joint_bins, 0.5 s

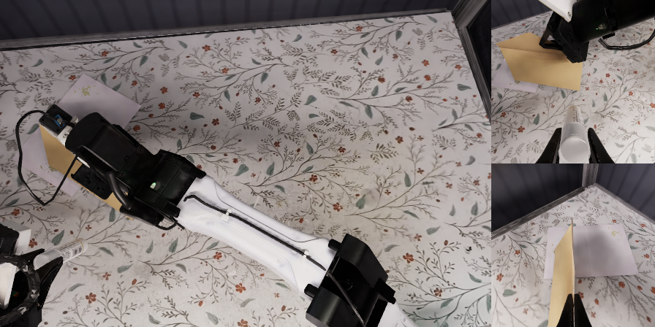R joints 54 143 133 -26 1 0, 405 241 160, 49 64 -59, 79 -61 0, 2. L joints 11 42 49 -55 28 28, 221 268 222, 67 -34 -66, -46 -89 0, 25. Camera 143 6 765, 34 -4 -94, -10 -100 1

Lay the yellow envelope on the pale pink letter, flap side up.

123 77 68 136 124 125 0 118 166 117 141 96 125 32
